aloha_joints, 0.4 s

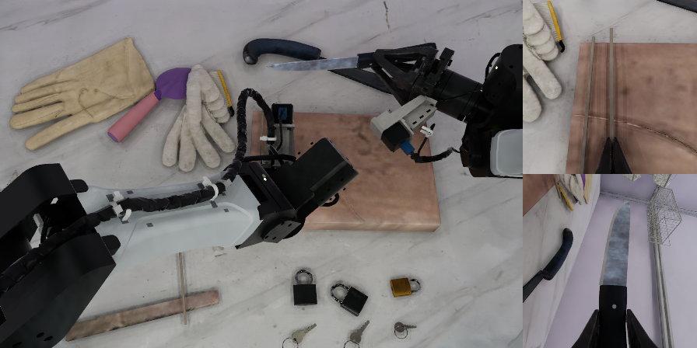R joints -4 117 52 60 -60 -105, 467 -190 146, 56 83 -5, -12 15 98, 26. L joints -56 117 77 -21 -34 -45, 338 -37 48, 68 -2 -73, -4 -100 -1, 2. Camera -1 1 723, 44 -2 -90, -1 -100 2
[-0.984, 2.050, 1.345, -0.359, -0.601, -0.794, 0.02, -0.074, 2.033, 0.915, 1.046, -1.048, -1.826, 0.27]

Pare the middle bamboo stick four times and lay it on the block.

[-0.984, 2.050, 1.344, -0.356, -0.606, -0.795, 0.15, -0.074, 2.033, 0.915, 1.046, -1.048, -1.826, 0.00]
